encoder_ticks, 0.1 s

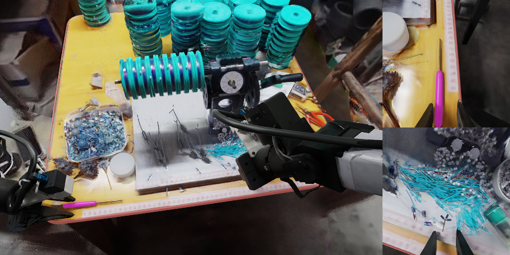R joints 32 85 43 -26 3 6, 268 -152 30, 34 17 -92, 43 -90 -1, 21. L joints 6 91 38 -44 43 96, 207 217 20, -1 -69 -72, -100 -3 5, 26. Camera 43 -4 560, 53 -6 -85, -7 -100 2
2406,3018,2534,1758,2079,2116,21,2119,3086,2475,1548,2542,3144,26

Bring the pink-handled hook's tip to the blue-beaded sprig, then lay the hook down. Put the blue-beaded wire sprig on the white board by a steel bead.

2409,2955,2578,1698,2083,2116,29,2176,3046,2551,1432,2553,3225,31
